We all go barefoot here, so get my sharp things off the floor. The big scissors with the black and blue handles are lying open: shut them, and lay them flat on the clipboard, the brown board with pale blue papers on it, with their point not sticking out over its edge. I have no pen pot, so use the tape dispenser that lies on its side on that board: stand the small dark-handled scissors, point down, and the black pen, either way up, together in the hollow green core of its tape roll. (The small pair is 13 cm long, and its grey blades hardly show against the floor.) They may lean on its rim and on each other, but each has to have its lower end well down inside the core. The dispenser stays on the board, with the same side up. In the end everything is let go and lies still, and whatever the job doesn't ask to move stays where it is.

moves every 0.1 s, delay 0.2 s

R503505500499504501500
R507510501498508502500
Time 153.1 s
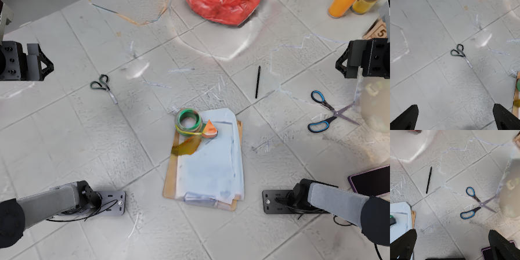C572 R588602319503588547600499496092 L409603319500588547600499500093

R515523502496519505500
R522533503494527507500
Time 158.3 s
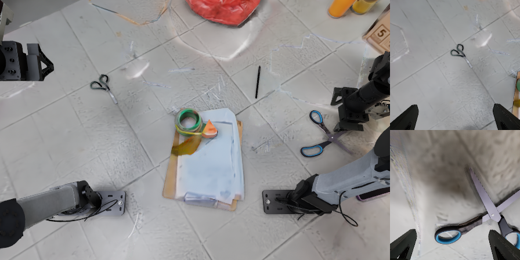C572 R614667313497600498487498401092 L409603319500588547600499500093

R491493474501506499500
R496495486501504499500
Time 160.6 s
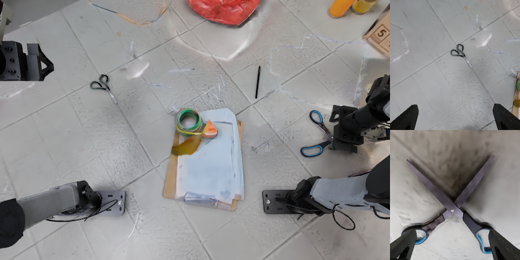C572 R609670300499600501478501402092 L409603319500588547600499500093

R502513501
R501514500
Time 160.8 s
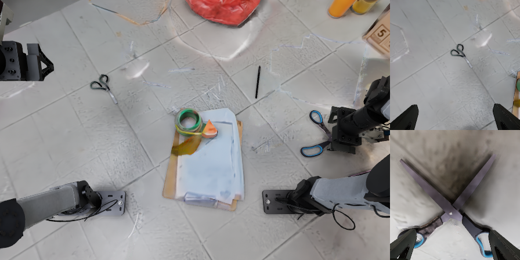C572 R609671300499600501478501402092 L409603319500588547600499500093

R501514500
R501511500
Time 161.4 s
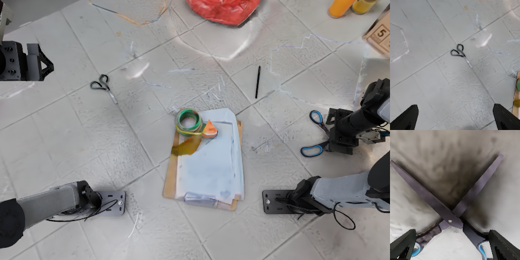C572 R609674300499600501478500402092 L409603319500588547600499500093

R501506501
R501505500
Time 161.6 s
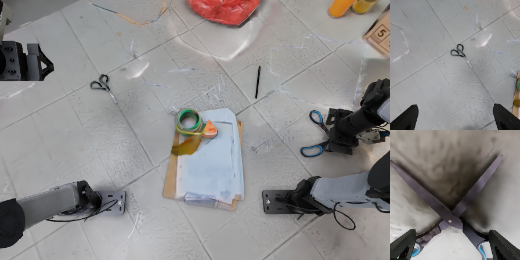C572 R609675300499600501478500402092 L409603319500588547600499500093

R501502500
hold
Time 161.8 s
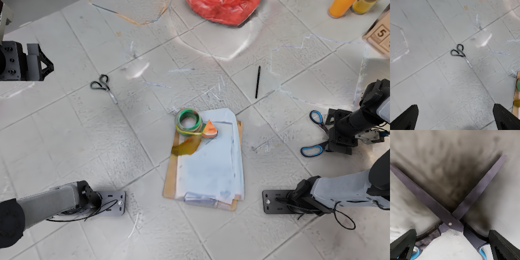C572 R609675300499600500478500402092 L409603319500588547600499500093

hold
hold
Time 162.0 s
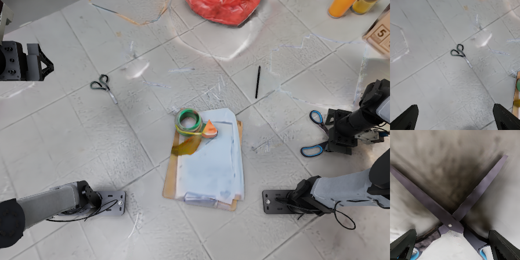C572 R609676300499600499478499402092 L409603319500588547600499500093

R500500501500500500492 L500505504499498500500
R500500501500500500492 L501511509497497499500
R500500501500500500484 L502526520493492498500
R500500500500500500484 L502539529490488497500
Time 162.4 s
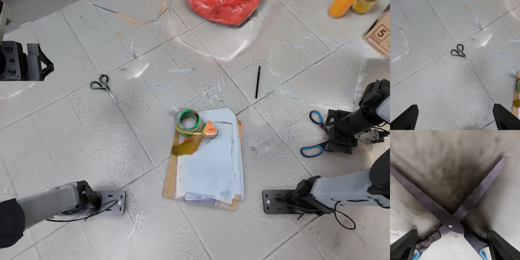C572 R609676300499600499478499402087 L409603319501588547600499501093

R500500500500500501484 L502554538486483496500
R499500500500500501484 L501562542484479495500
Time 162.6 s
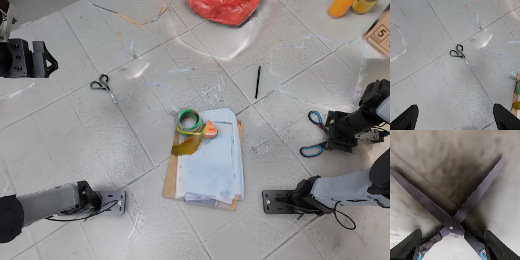C572 R609676300499600499478499402075 L410607323501590544600498503093

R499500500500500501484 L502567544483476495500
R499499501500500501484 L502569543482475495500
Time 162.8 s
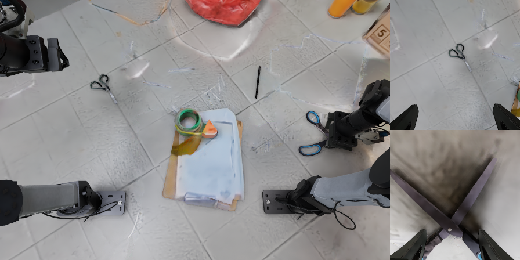C572 R610676300499600499478499403062 L410616330500593537599496511093

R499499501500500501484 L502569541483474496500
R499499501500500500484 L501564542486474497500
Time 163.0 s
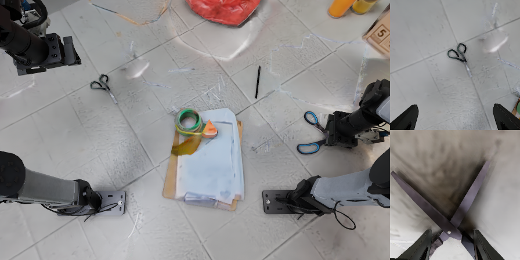C572 R610676300499600500478499403050 L411628337500597526597494522093

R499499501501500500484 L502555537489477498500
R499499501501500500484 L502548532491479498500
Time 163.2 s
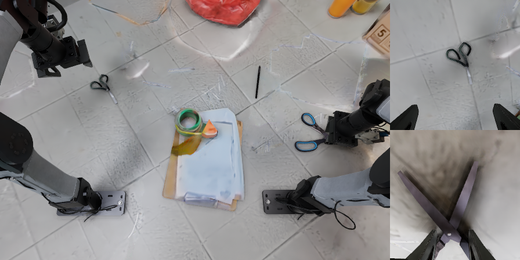C572 R610676300499600499478499403041 L411639342500599516595495531093

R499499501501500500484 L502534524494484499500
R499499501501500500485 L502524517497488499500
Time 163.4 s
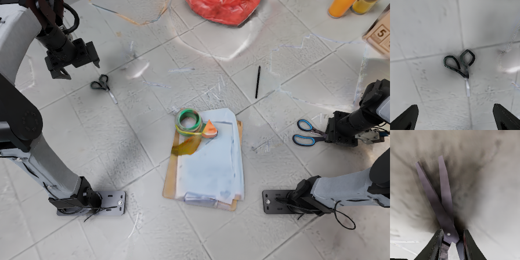C572 R610676300499600499478499403026 L411652348500600505589497545093

R499496501500500500485 L502510511500493500500
R499492501500500500492 L502502509501496500500
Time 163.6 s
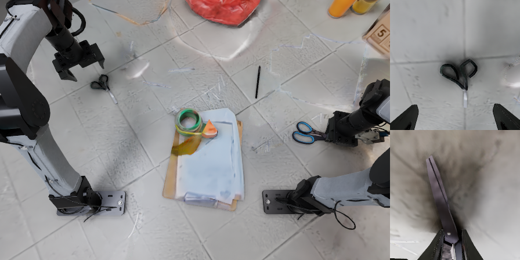C572 R610676300499600499478499403024 L411658351501600501586499551093

R498480501501497500492 L502499509502498500500
R498469503502494499492 L502500507
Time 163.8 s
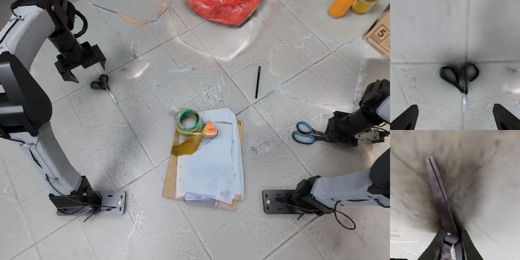C572 R610676300499600499478499403024 L411660351501600498584500554093

R496456507505483498490 L502502505
R492448510507473497490 L503502505
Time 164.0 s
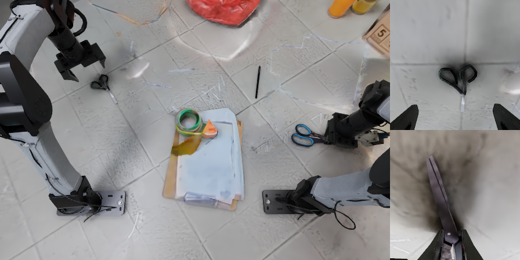C572 R608675297496600495478494403024 L411660352501600500583499555093

R482450508507461497490 L502501505
R475455506507454498490 L502500504
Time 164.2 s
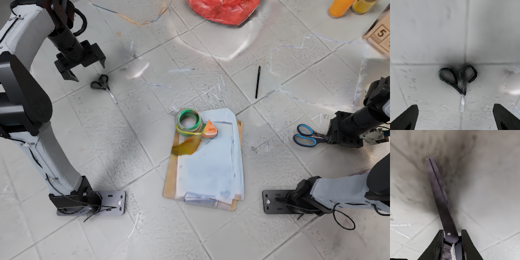C572 R607668296496600494485493401024 L411660352501600499583499556093

R468461503506449498490 L501499503
R464465502506447498490 L501500501
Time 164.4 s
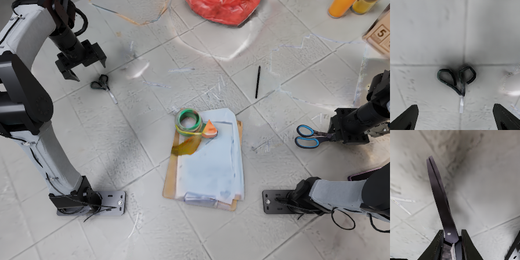C572 R603661296496600495505495400024 L411660353501600500583499556093

R461470501506446499490
R459472500506447499490
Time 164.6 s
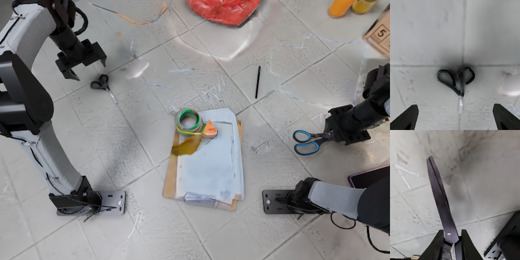C572 R598657295497600494524495403024 L412660353501600500583499556093

R457476499506447500490
R456478498506447500490
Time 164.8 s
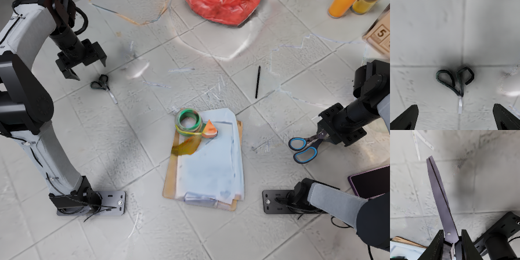C572 R590652294498600494556496417024 L412660354501600500583499556093

R455481497505448500490
R454483496505449501490
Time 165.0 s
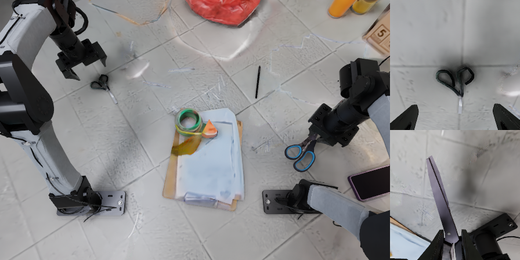C572 R582650292499600495577497436024 L412660354501600500583499556093

R453485496505450501490
R453486495505450501490
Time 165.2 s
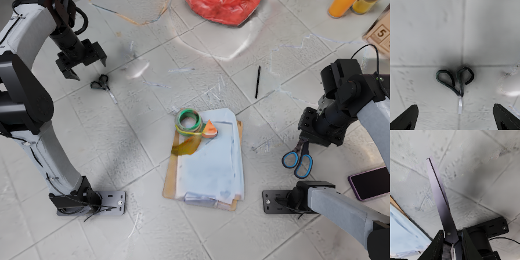C572 R576648291500600495589498455024 L412660354501600500583499556093

R452488494504450502490
R452490494503451502490
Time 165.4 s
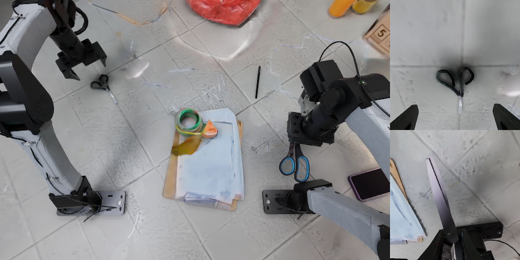C572 R568647290501600495598498481024 L412660354501600500583499556093

R452492493503451502490
R451495493502451501490
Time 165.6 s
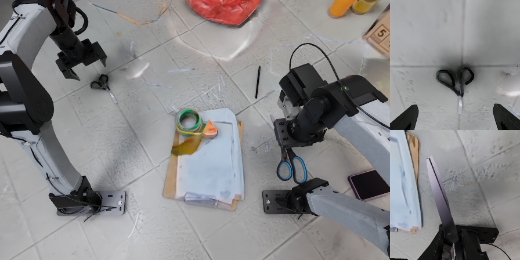C572 R558646287502600497599499516024 L412660354501600500583499556093

R451498493502450501490
R449500495502450502490
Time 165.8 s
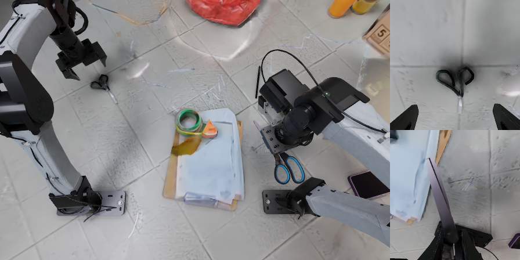C572 R551645285503600497591499542024 L412660354501600500583499556093

R449503495502450503490
R449504494502449503490
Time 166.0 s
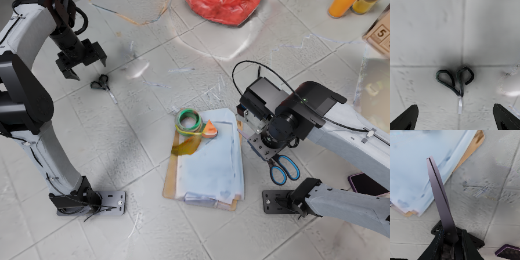C572 R545646283503600497580499559024 L412660354501600500583499556093

R451508494502448503490
R452511493502447502490
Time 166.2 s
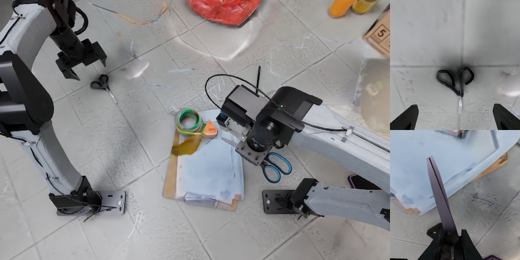C572 R535648282504600498557500582024 L412660354501600500583499556093

R456517494501447502490
R459521494501446502490
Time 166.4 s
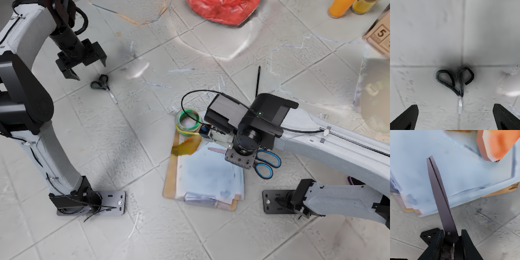C572 R527651280504600499533500594024 L412660354501600500583499556093

R467523496501450502490
R474523496501453502490
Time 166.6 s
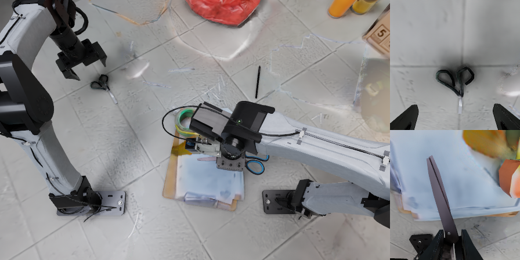C572 R520655279503600499507501600024 L412660354501600500583499556093

R484519497501464501490
R493517496500472500490
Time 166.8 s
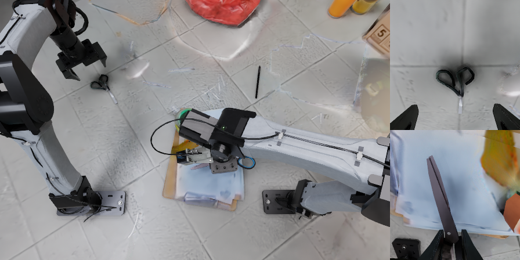C572 R516658278503600500488501599024 L412660353501600500583499556093

R499511496500482499490
R500506496500489499490
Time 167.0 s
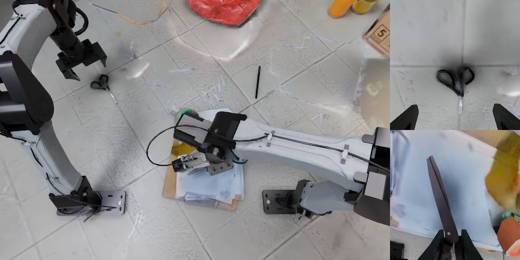C572 R512661278500600501469499595024 L412660353501600500583499556093

R500503497500494499490
R500503497500496500490
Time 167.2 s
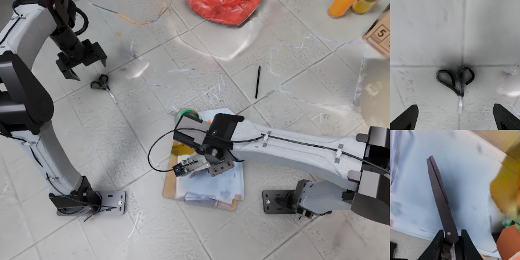C572 R512663278501600501459500591024 L412660353501600500583499556093

R500503497500497500490
R500503497
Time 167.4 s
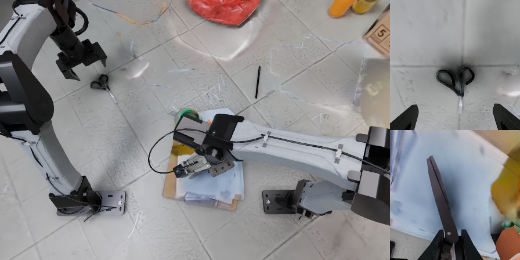C572 R512663278501600501457500590024 L412660353501600500583499556093

R500502498
hold
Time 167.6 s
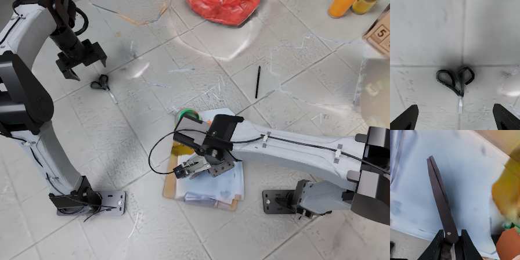C572 R512664278501600501456500590024 L412660353501600500583499556093

hold
hold
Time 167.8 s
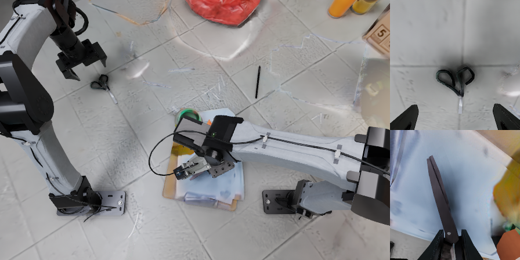C572 R512664278501600501455500589024 L412660353501600500583499556093

hold
hold
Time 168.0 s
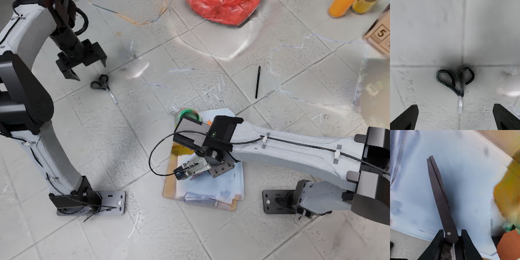C572 R512664277501600501454500589024 L412660353501600500583499556093

R498501499 L499509501
R496502498 L498519502500501500500
R494505497500502499490 L497531501
R493506497 L497535499498502500500
